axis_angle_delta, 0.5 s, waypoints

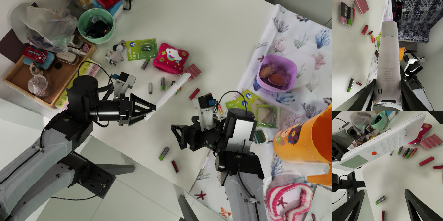R 290 7 127, 13 79 -60, 72 -49 -49, 85. L 268 111 166, 53 -80 -26, 18 -19 96, 48. Camera 155 -8 758, 22 13 -97, 49 -87 0

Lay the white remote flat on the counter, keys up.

right position: 1.5 -1.7 2.6; rotation: 0.55 0.56 -0.62 40.8; gripper: 8.5
left position: 0.1 -1.0 2.1; rotation: -0.74 0.67 -0.07 10.3; gripper: 0.4
